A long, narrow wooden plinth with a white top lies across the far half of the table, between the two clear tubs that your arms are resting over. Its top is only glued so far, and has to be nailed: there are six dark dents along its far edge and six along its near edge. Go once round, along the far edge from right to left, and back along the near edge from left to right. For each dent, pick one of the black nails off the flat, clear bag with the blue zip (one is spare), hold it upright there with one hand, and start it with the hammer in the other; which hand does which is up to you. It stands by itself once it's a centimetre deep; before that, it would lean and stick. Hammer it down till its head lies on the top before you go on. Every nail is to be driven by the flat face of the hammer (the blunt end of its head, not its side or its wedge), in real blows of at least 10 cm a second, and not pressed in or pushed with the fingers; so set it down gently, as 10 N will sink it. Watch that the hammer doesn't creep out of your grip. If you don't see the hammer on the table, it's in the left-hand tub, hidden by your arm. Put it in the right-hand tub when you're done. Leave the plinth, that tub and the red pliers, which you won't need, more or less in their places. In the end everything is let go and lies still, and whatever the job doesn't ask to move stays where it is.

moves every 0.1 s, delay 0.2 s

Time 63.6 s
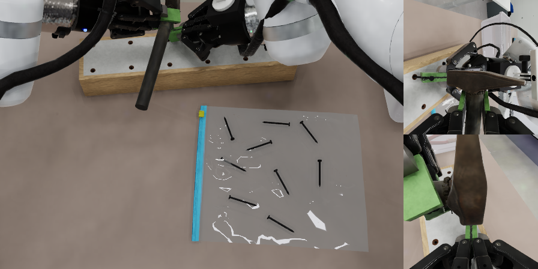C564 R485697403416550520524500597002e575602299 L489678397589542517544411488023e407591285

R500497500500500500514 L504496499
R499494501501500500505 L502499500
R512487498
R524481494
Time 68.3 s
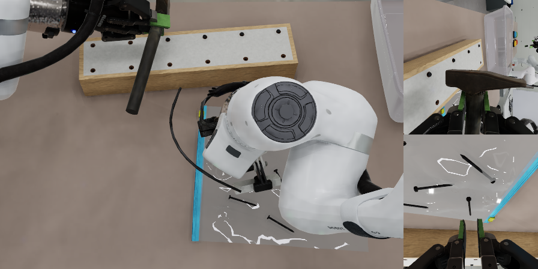C564 R512705363488588545404501473017e585584268 L484683397590542512543410488023e406593289

hold
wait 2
R500508502 L489489499
R501516503 L478479499500500499490
R500520503 L463476497499501498490
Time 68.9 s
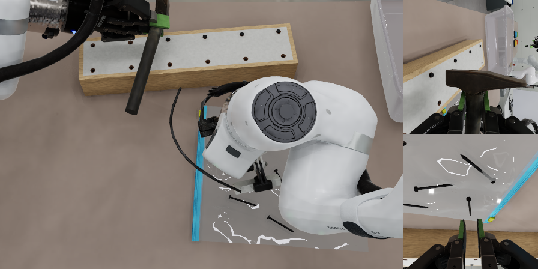C564 R512706363488588545404501473017e585585269 L484682397590541512543410487023e405592289

R498516503 L458483496
R498509503 L468495497
R499506502 L481498498500501500490
R499503502500499501483 L495500497
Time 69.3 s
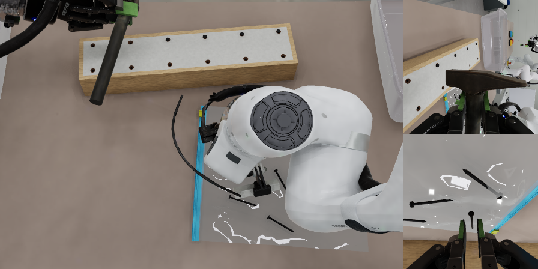C564 R513712364488589545404501473017e582586272 L468674397591540511541410488023e401590285

R499501501500499501483 L498501499
R499502500499499500486
R500502500499500500495
hold
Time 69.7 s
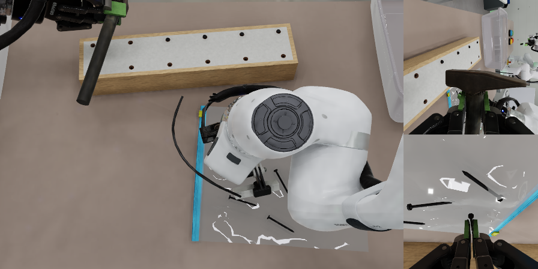C564 R513713364487588545404501472002e582586273 L467674396591540510541410488023e400590285

hold
hold
hold
R499486500
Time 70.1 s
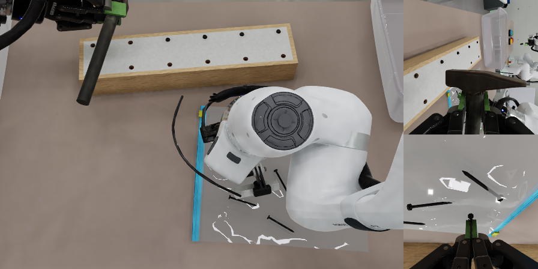C564 R513713364487589545404500472002e582586272 L467674396591540510541410487023e400590285

R499470500
R498448502495517508498
R498440501490533515498
R488451508486536518498
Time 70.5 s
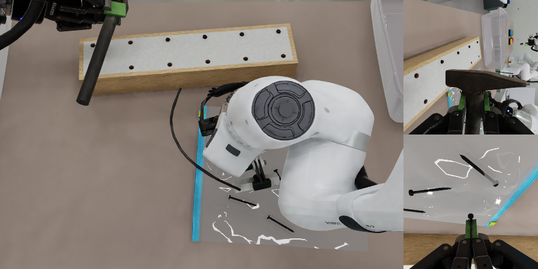C564 R512703365487589544402494483002e585585269 L467674396591540510541410487023e400590285

R479463516485535519498
R473479524483533521498
R472485526482532522498
R471488525481530524498
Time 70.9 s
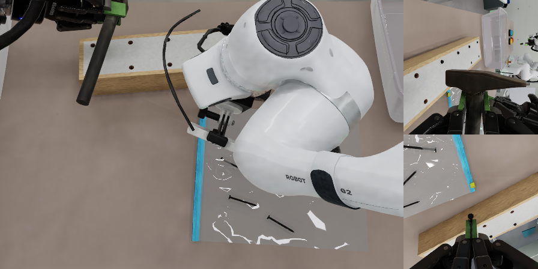C564 R506687371481593533413469539002e586584266 L467674396591540510541410487023e400590285

R471489525480529525498
R471491525480527526498
R471493525480526527498
R468495526480525529498
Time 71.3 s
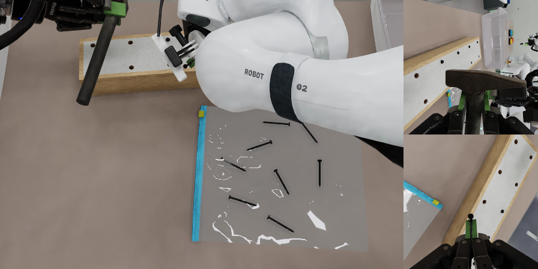C564 R495683382460589519454462580002e580588276 L467674396591540510541410487023e400590285

R468495527480524531498
R465498529480522532498
R463501530481521532498
R463512524486516526498 L492500489
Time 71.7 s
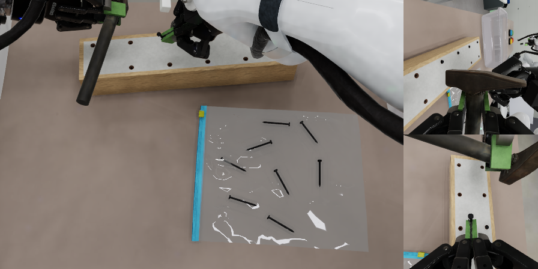C564 R481684395427567516507484599002e574596289 L467674396591540510541410487023e399589284

R466520517490512520498 L484501479
R475517508496506510498 L484504477
R484509505500502504498 L490507484
R493498502 L499506495
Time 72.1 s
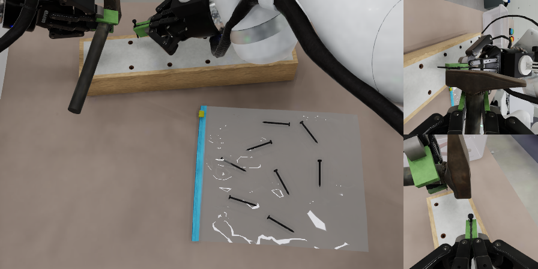C564 R470693401416551519523500597002e571602298 L462675390591539510541409487023e398588282

R497496500 L501502499
R499496500 L501498501
R499496500
R499496500
